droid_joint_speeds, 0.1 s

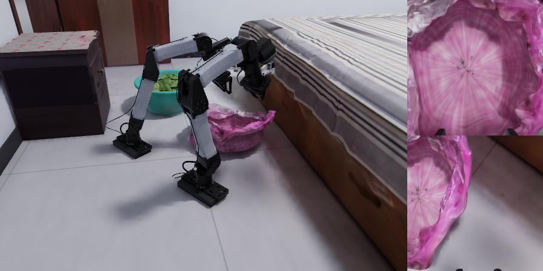R joints -13 76 98 -84 -7 -11, 272 -272 324, 48 1 -88, 0 -100 -1, 23. L joints -40 111 124 -79 1 -18, 335 -57 274, 31 -28 -91, -41 -90 14, 45. Camera -697 -878 797, 63 59 -50, 68 -73 0

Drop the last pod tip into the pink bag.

[0.00, 0.00, 0.00, 0.00, 0.00, 0.00, 0.75, 0.01, 0.04, 0.03, -0.02, 0.00, 0.01, 0.53]
